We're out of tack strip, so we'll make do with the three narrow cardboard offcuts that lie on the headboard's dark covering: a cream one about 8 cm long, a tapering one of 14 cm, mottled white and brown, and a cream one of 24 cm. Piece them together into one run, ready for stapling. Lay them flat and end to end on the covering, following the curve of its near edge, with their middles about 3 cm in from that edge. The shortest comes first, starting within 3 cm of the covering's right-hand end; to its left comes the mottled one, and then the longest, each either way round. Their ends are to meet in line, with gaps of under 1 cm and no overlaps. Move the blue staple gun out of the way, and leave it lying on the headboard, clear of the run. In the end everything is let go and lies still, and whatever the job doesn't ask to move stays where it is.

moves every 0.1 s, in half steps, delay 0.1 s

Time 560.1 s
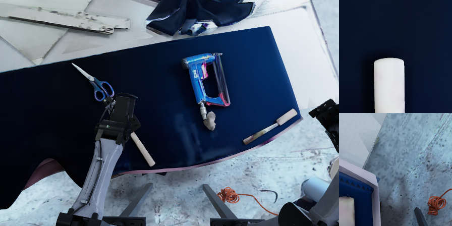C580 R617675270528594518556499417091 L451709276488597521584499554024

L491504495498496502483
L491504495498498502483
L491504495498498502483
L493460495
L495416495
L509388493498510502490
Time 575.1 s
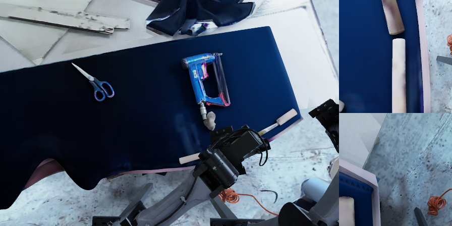C580 R617675270528594518556499417091 L542678252537592513525504403092

hold
hold
hold
hold
hold
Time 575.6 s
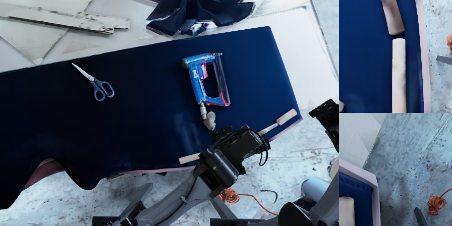C580 R617675270528594518556499417091 L542679252537592513525504403092

hold
hold
hold
hold
hold
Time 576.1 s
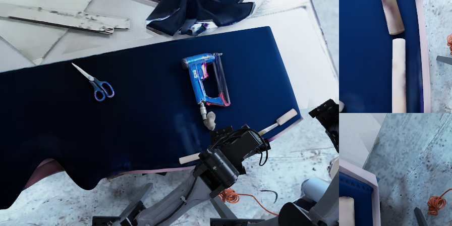C580 R617675270528594518556499417091 L542679252537592513525504403092

done
